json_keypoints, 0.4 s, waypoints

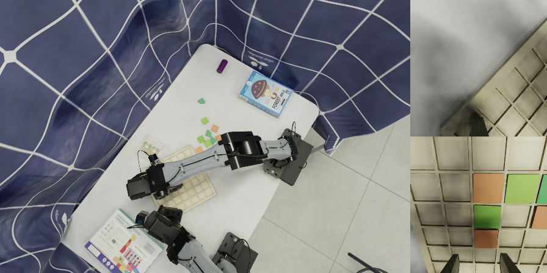R 304 112 43, 2 3 -100, -50 -87 -3, 40. L 259 200 20, 45 -12 -88, 28 -92 26, 0. Camera 158 94 974, 14 -22 -97, -85 -53 0
{"right": {"points": [301.5, 108.5, 163.3, 318.7, 137.5, 44.3, 289.0, 85.7, 42.4]}, "left": {"points": [205.1, 214.3, 125.7, 262.1, 191.2, 22.2, 256.5, 209.6, 16.9]}}

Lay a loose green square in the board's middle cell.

{"right": {"points": [317.2, -58.9, 185.2, 332.9, -28.6, 66.0, 303.4, -83.9, 64.5]}, "left": {"points": [199.9, 215.8, 118.6, 253.7, 193.0, 13.3, 247.8, 211.4, 8.2]}}
